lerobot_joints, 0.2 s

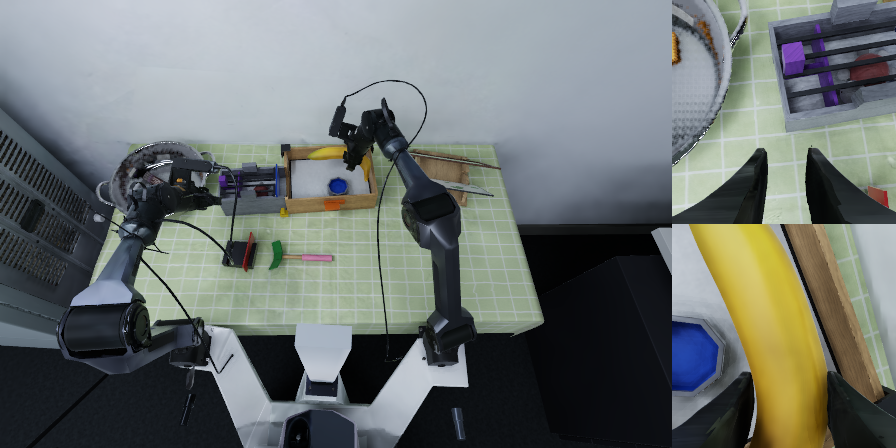R joints 20 128 -119 7 62 -57, 503 -87 135, 32 22 -92, 92 -30 25, 36. L joints 4 73 -49 -13 38 18, 327 288 183, 56 -7 -83, -12 -99 0, 20. Camera -142 -29 938, 46 -2 -89, 0 -100 2
{"right_j1.pos": 19.9, "right_j2.pos": 128.0, "right_j3.pos": -118.9, "right_j4.pos": 7.1, "right_j5.pos": 62.4, "right_j6.pos": -56.9, "right_grip.pos": 36, "left_j1.pos": 4.4, "left_j2.pos": 72.7, "left_j3.pos": -49.5, "left_j4.pos": -13.5, "left_j5.pos": 37.6, "left_j6.pos": 18.5, "left_grip.pos": 20}

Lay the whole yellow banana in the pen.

{"right_j1.pos": 20.0, "right_j2.pos": 130.0, "right_j3.pos": -120.8, "right_j4.pos": 7.2, "right_j5.pos": 62.3, "right_j6.pos": -56.8, "right_grip.pos": 29, "left_j1.pos": 4.4, "left_j2.pos": 72.7, "left_j3.pos": -49.5, "left_j4.pos": -13.5, "left_j5.pos": 37.6, "left_j6.pos": 18.5, "left_grip.pos": 20}
